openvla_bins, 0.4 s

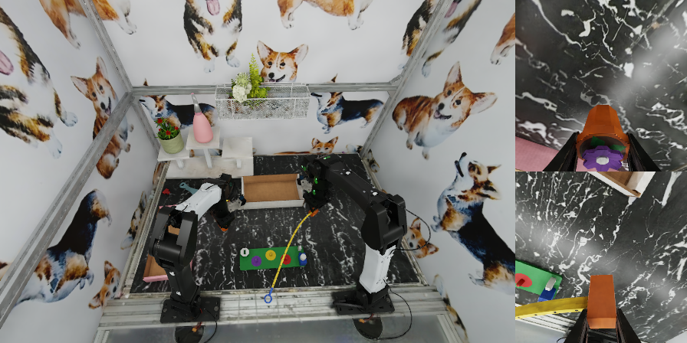R 233 151 866, 2 72 69, 86 -37 36, 24. L -144 219 902, 0 68 73, 64 56 -52, 41. Camera 895, 0 -65 -76

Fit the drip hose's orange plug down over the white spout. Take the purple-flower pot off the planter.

104 167 94 111 166 157 0 100 122 147 128 113 111 0
